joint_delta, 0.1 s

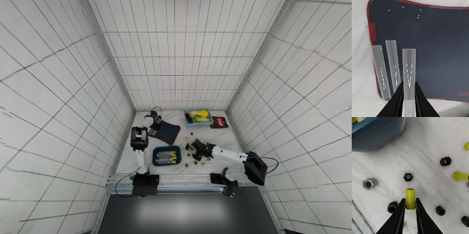R joints 56 79 42 -34 -1 -15, 179 -86 50, 20 28 -94, 90 -43 7, 21. L joints -3 121 93 -49 5 18, 449 262 49, 21 -10 -97, -38 -92 1, 18. Camera -126 69 923, 64 0 -76, -1 -100 0

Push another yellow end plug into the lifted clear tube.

R523477549503571440485 L513421469490580602487
